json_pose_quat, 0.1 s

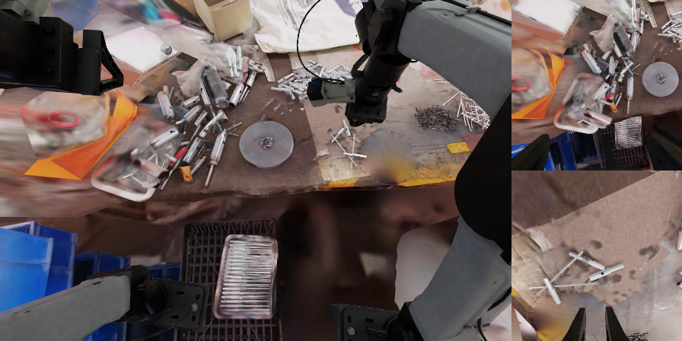R 408 -146 71, 8 0 -100, 99 -11 8, 20. L 276 274 301, 48 0 -88, -1 -100 -1, 92. Camera 53 1 545, 40 10 -91, 12 -99 -6
{"right": {"position": [0.408, -0.146, 0.071], "rotation": [0.027, 0.743, 0.668, 0.031], "gripper": 0.020}, "left": {"position": [0.276, 0.274, 0.301], "rotation": [0.001, -0.969, 0.006, -0.246], "gripper": 0.092}}

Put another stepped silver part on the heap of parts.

{"right": {"position": [0.364, -0.172, 0.061], "rotation": [0.002, 0.749, 0.662, 0.000]}}
